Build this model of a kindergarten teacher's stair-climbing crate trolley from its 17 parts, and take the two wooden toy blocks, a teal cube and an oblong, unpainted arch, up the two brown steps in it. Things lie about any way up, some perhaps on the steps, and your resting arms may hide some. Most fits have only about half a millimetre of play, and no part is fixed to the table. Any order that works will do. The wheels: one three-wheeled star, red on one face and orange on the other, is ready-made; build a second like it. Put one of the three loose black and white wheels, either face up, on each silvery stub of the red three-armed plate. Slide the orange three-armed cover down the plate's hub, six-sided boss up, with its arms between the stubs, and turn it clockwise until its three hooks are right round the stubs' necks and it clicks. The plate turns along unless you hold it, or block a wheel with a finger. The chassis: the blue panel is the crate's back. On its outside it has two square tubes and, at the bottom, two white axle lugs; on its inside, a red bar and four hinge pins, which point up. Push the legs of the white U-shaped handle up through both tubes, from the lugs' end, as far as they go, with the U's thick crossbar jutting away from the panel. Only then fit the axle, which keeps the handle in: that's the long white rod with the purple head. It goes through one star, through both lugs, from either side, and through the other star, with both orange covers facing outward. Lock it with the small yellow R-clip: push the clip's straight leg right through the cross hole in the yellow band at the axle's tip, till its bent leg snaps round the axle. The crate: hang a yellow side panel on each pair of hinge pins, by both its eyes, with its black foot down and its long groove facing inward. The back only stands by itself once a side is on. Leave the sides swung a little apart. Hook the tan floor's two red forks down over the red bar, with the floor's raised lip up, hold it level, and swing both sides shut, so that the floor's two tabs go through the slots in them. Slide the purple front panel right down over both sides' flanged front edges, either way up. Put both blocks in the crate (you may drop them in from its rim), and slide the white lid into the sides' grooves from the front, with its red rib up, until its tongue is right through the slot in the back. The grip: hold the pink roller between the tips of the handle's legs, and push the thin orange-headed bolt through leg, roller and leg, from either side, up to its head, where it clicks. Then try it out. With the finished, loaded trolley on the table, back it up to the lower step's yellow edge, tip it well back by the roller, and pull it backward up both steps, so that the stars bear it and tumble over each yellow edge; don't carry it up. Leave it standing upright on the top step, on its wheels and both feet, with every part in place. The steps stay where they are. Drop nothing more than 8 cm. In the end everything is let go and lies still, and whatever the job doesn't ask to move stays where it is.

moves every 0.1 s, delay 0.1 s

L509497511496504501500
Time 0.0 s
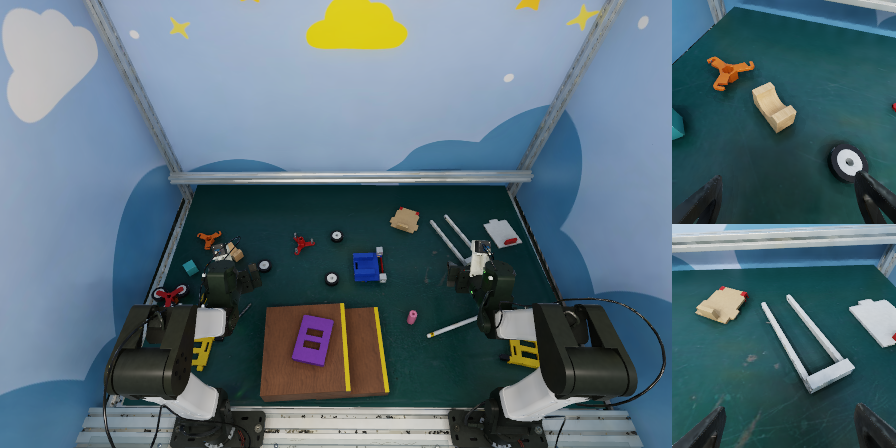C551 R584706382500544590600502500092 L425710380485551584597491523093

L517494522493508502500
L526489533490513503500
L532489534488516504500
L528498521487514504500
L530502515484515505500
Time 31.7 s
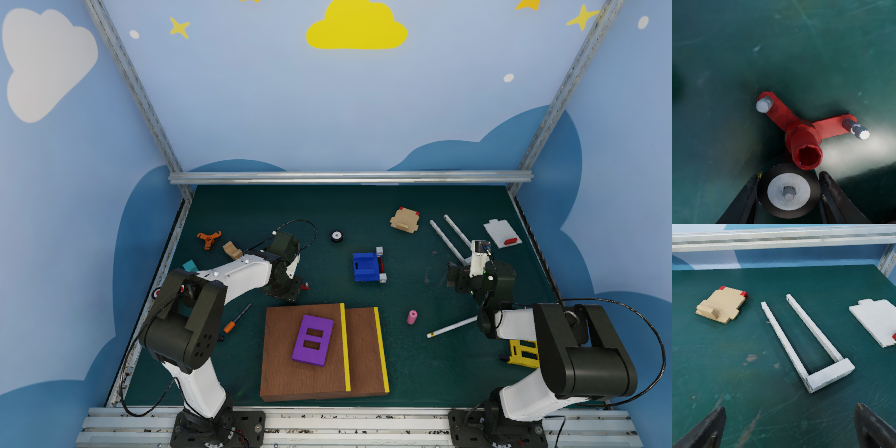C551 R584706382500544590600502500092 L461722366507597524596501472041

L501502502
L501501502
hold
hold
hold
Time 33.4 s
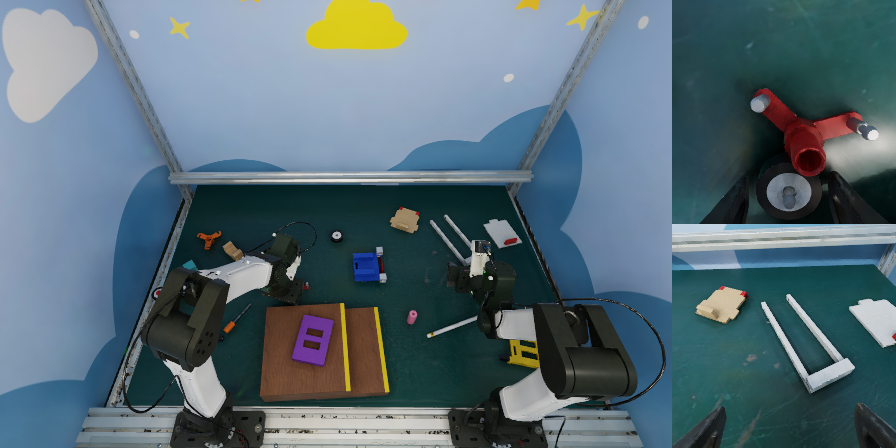C551 R584707382500544590600502500092 L461722366507597524595501469055

L495451497499497500500
L488449512495496502500
L479451525491495503500
L472467530488494504500
L470488523484496505500
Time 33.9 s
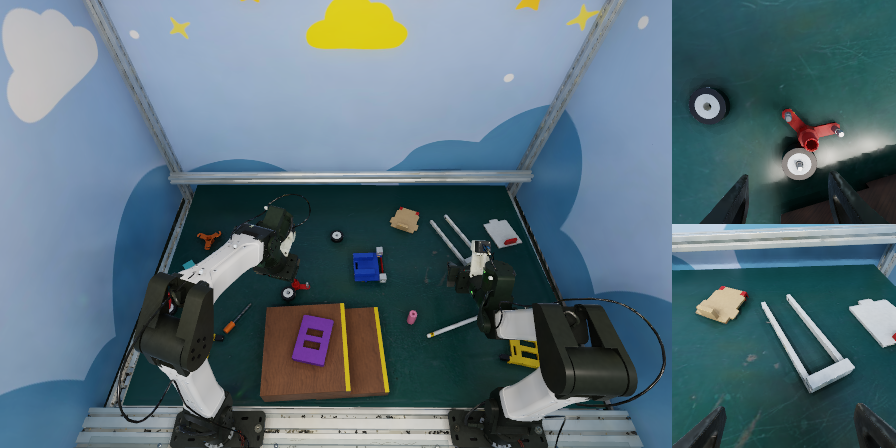C551 R584707382500544590600502500092 L458703376506596526597501474055

L473502510481498505500
L474508508481499504500
L475507509484499503500
L476508507487499502500
L481507501488499501500
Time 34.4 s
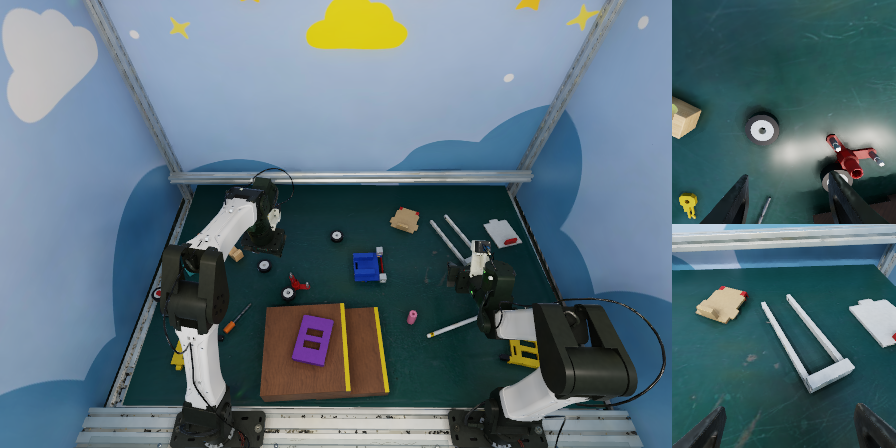C551 R584707382500544590600502500092 L446704390501599510598501480055

L488509497491500501500
L494511495493501500500
L496512494494501500500
L497512496495500500500
L496512496495500500500
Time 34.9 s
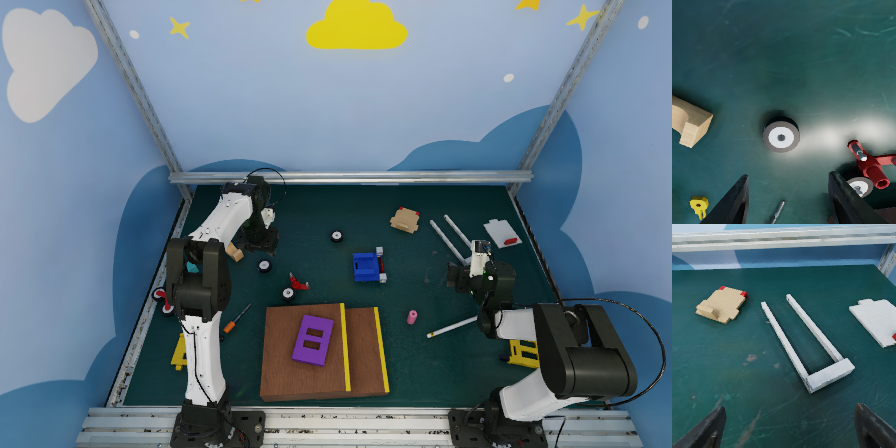C551 R584707382500544590600502500092 L443708390500600504598500481055

L497511497496500500500
L497509499497500500500
L497509500
L498508500498499500500
L499506500
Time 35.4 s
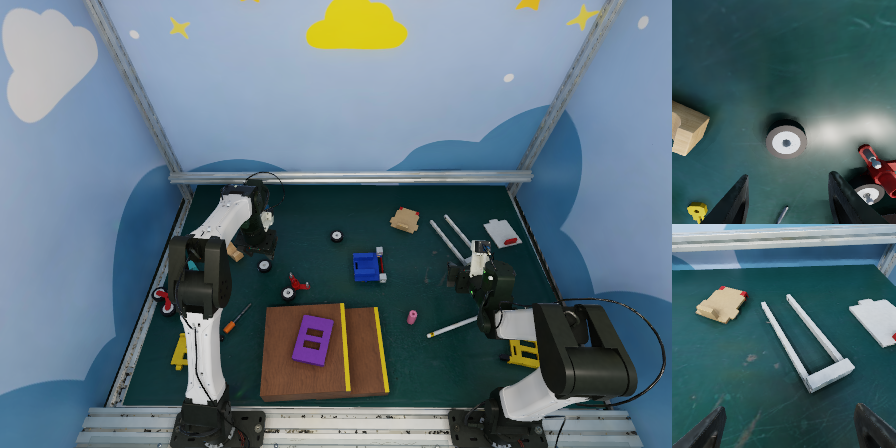C551 R584707382500544590600502500092 L441711391500600501598500481055

L500504499
L500502499
L500502498
L500502498
L500502498
L500501498
hold
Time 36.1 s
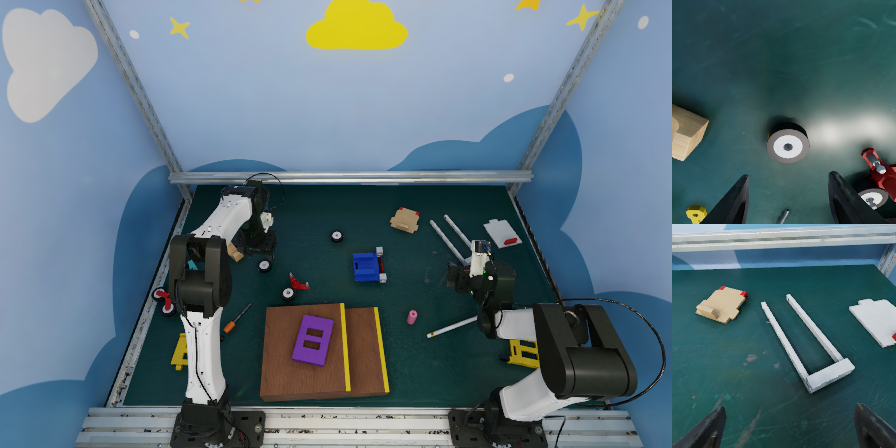C551 R584707382500544590600502500092 L441712391500600501598500481055

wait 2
L501506499
L502513499
L502519499
L502523498
L502521499499500500500
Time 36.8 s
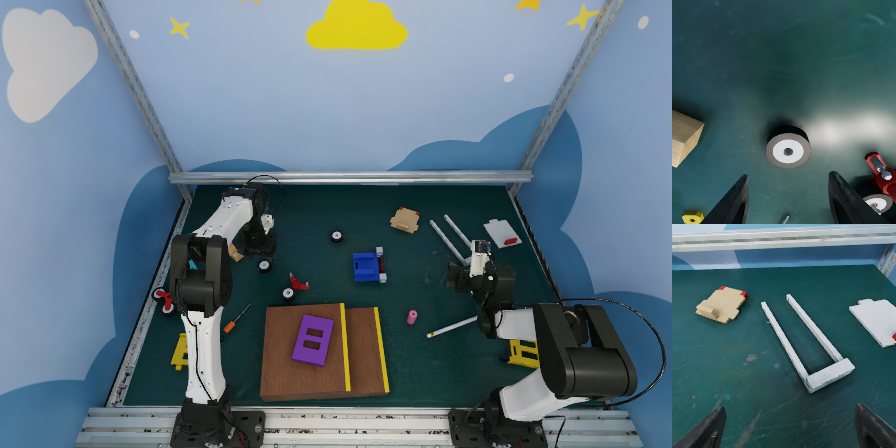C551 R584707382500544590600502500092 L441714390500600500598500481055

L502517501
L502514502
L502513501
L502511499
L502512499
